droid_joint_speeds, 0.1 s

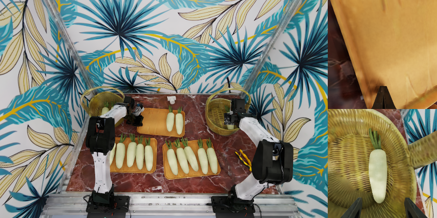R joints -4 95 68 -26 17 -4, 427 -384 124, 53 -33 -78, -19 -94 28, 61. L joints -7 125 92 -44 22 8, 450 184 17, 15 -40 -90, -33 -88 34, 0. Camera -100 37 889, 62 0 -79, 0 -100 1

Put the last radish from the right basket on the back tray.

[-0.04, 0.48, 0.36, -0.14, -0.17, 0.04, 0.34, 0.00, 0.00, 0.00, 0.00, 0.00, 0.00, 1.00]
